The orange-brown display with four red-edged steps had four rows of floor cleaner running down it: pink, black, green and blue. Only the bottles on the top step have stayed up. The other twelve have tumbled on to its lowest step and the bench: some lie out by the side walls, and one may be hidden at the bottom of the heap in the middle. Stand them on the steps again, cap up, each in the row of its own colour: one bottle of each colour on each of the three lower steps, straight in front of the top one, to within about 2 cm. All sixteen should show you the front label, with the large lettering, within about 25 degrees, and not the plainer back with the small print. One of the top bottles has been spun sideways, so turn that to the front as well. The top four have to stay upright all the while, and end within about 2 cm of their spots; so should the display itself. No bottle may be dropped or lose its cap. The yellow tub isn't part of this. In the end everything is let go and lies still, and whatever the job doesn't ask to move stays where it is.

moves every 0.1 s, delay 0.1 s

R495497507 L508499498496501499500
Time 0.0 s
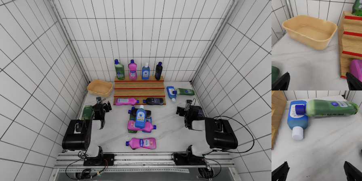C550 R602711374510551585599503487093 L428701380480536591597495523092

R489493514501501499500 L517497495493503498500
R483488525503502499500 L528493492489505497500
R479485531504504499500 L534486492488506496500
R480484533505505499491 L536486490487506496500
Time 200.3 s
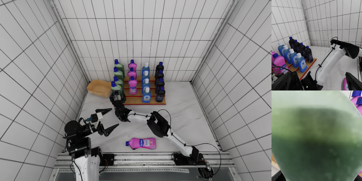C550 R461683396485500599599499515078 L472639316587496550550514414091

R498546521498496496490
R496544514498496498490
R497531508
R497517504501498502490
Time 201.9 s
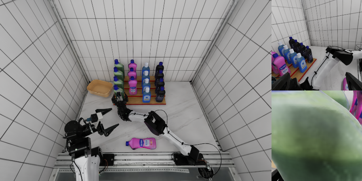C550 R462700401482503598598496518092 L472639316587496550550514414091

R506513468497499495500
R506489466499500499500
R507477467501502502500
R510479468501502502500
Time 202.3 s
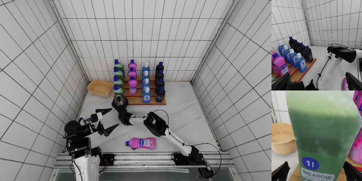C550 R462700392479503598598496521092 L472639316587496550550514414091

R513491468499501498500
R515503467496500493500
R516512466492497484500
R517516464489494478500
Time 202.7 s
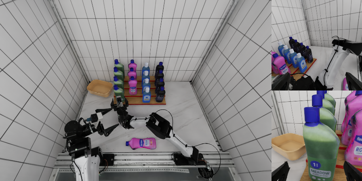C550 R464687380477498597597501523092 L472639316587496550550514414091

R519523464486491473500
R519531465485489470500
R521542464483487468500
R523552462482486466500
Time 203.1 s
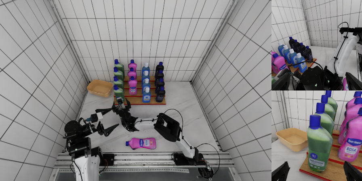C550 R468682371470507595595492530092 L472639316587496550550514414091

R525555459481485466500
R526554457480484467500
R528552455480484468500
R531551453480483468500
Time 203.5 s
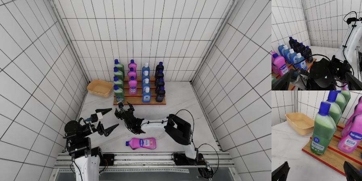C550 R473685359458527587585477548092 L472639316587496550550514414091

R533553452480483468500
R536555452480483467500
R538556452480483467500
R533554464484487471500
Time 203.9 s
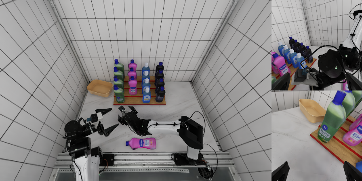C550 R477686349451542577573472562092 L472639316587496550550514414091

R535554463484487471500
R539555460483486469500
R544555454481484467500
R539548462485487472500
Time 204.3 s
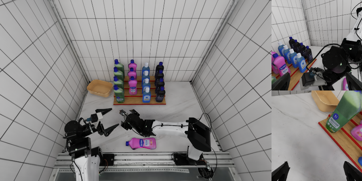C550 R482690339449558563558470576092 L472639316587496550550514414091

R542548462484487472500
R546552459483486470500
R542550464485489472500
R545547461485488472500
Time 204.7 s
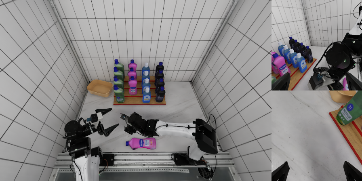C550 R486692332449568552546470584092 L472639316587496550550514414091

R548546457483486471500
R553546453482484469500
R547542461485488473500
R549542460484487472500
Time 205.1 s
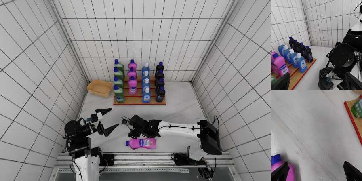C550 R491695322453580537530474592092 L472639316587496550550514414091

R549541460484488472500
R550539459484487471500
R544533467487490475500
R541529471488492478500
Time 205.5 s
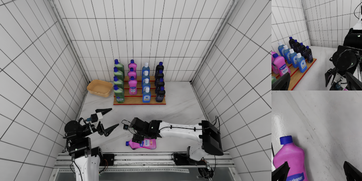C550 R496700315460588527518479596092 L472639316587496550550514414091

R539526474489493479500
R539525474489493479500
R538524474489493479500
R536523479491495481500
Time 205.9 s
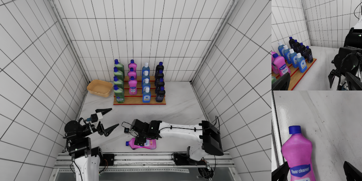C550 R499702311465592519510484598092 L472639316587496550550514414091

R536524480491495481500
R536524480492495481500
R536524480492495481500
R535524480491495481500
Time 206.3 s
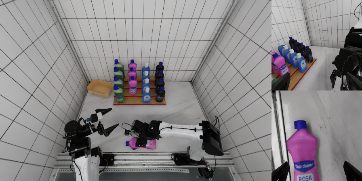C550 R501702308468593515506486599092 L472639316587496550550514414091

R536524480491496481500
R536524480491496481500
R535524482492497481500
R533523485493497482500
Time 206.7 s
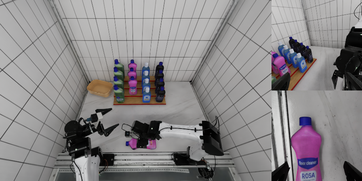C550 R503703306470595511502489599092 L472639316587496550550514414091

R532523487493498483500
R531523487494499483500
R532523488494499483500
R530522489494499484500
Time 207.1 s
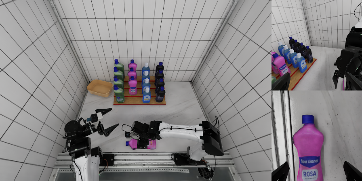C550 R504703305473596510500490599092 L472639316587496550550514414091

R527519490495499486500
R522514492496500489500
R517509495498500492500
R510505497499500496500
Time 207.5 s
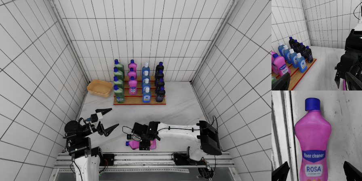C550 R509708303483598506499494600092 L472639316587496550550514414091

R505502499
hold
R498498501
R498498501
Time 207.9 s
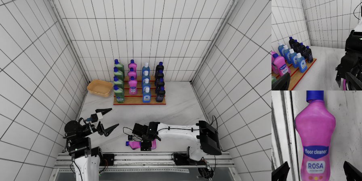C550 R511709302485599505499495600092 L472639316587496550550514414091

R498498501
R498498501
R498498501
R498498501
R498498501
R498498501
R498498501
R498498501
R498498501
R499499500
R499499500
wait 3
R501507500499500497500
R501516501498500494500
R501528501497500490500
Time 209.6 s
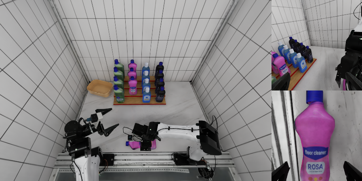C550 R511709302485599505499495600092 L472639316587496550550514414091

R502538501496500487500
R501538501496500487500
R500534502497500488500
R498525502498500492500
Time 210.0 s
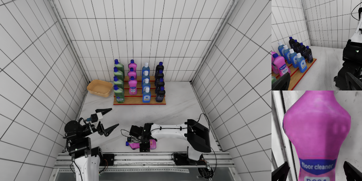C550 R511720302498600501498499600092 L472639316587496550550514414091

R498519502498500493500
R500512501499500495500
R500508501499500497500
R503506501499500497460
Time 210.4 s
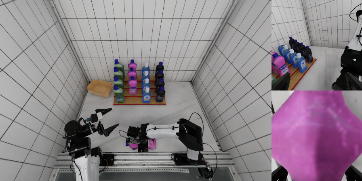C550 R510723302501600500498500600092 L472639316587496550550514414091

R503506501499500497460
R503506500499500497475
R503506500499500497485
R503506500499500497485
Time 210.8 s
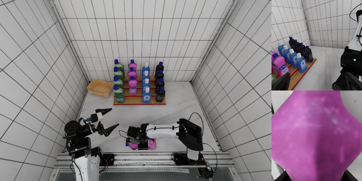C550 R510723302501600500498500600064 L472639316587496550550514414091

R503506500499500497485
R502500500
R501495500499500499490
R499485500500500501490
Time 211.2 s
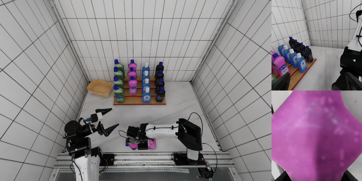C550 R510723302502600500498500600064 L472639316587496550550514414091

R497475501500500503490
R496462501501500506490
R494450502501500508490
R491441506504502513490
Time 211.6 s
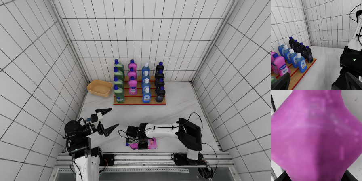C550 R511721302503600499497501600064 L472639316587496550550514414091

R490435510506504516490
R489439520510509519490
R489445529513513520490
R487453536516516520490
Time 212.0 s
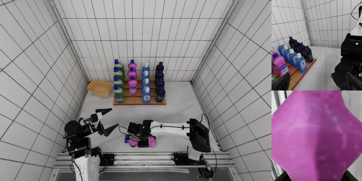C550 R509709304493600503500497600064 L472639316587496550550514414091

R485458540518518521490
R482460543520519523490
R482461545520520524490
R481459548521520526490
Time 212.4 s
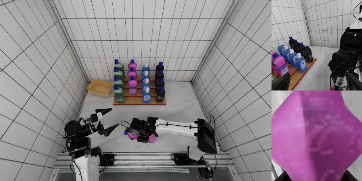C550 R508704313485597517514485598064 L472639316587496550550514414091

R479456550522520527490
R478454552523521528490
R476451554524521529490
R476450556525521530490
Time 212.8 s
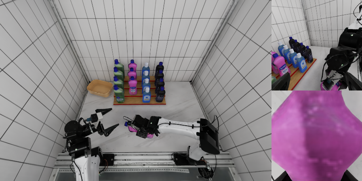C550 R506702325477591535534473590064 L472639316587496550550514414091

R476447557526521531490
R476445559527522532490
R478446547523517528490
R478446548524518528490
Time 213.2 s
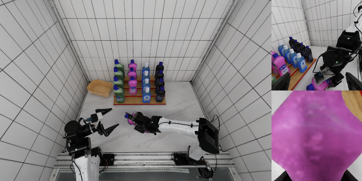C550 R503700335473582550548467581064 L472639316587496550550514414091

R478447551524519528490
R479448556526522530490
R480449561526523530490
R482446561527524531490
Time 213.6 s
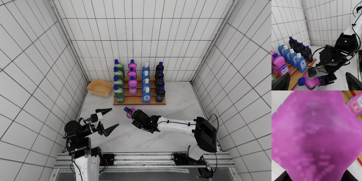C550 R500697347471570566563462568064 L472639316587496550550514414091

R485445548524519528490
R485440547525519530490
R484436549526520532490
R487440543523518529490
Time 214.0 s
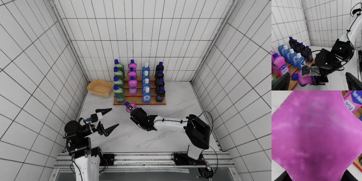C550 R497697357473558577574461555064 L472639316587496550550514414091

R489439547524520530490
R490435537522516528490
R489431531521513527490
R491430523518510525490
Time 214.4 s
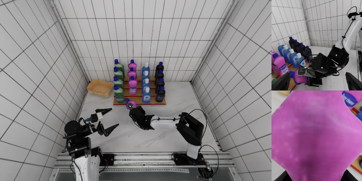C550 R497699363478551583580461545064 L472639316587496550550514414091

R490430533521514528490
R490433531520513527490
R490433542524517531490
R493434534522515528490
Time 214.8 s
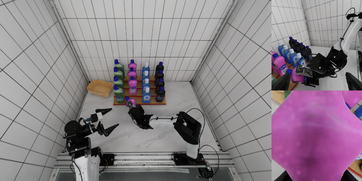C550 R495697367479546586584463540064 L472639316587496550550514414091

R494433528520513527490
R495430533522515529490
R494429529521514529490
R495432526520512527490
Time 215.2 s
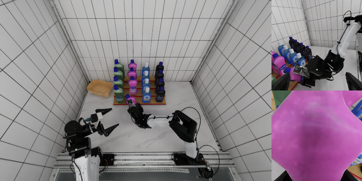C550 R493697374482537591589466531064 L472639316587496550550514414091

R498434528521513528490
R498434534523515530490
R498435532522514529490
R500435530521514528490
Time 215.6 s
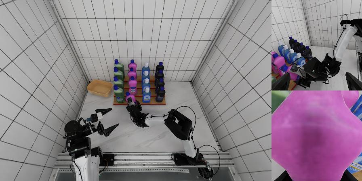C550 R492697378485531594592469525064 L472639316587496550550514414091

R501432526521513528490
R499430522520511527490
R500431521520511527490
R502434520519511526490
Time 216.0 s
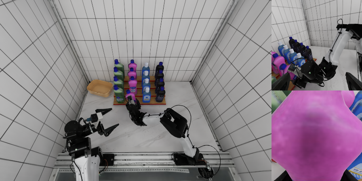C550 R492696384489524596595474517064 L472639316587496550550514414091

R502436518518510525490
R503438518518510525490
R504438517518509524490
R503438517518509525490
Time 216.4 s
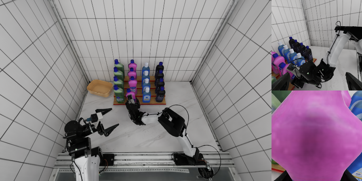C550 R491696387492520598597477512064 L472639316587496550550514414091

R503438517518509525490
R503437517518509525490
R503437516518509525490
R504437513517508524490
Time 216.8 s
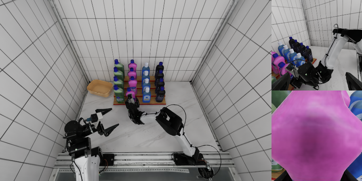C550 R491696390495516599598480508064 L472639316587496550550514414091

R505438509516507522490
R506438507516506521490
R505439507515506521490
R505440506515505521490
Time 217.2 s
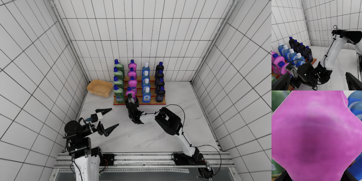C550 R491695391496514599598482507064 L472639316587496550550514414091

R505441506514505521490
R504444506514504520490
R503450504512503517490
R502458502510502515490
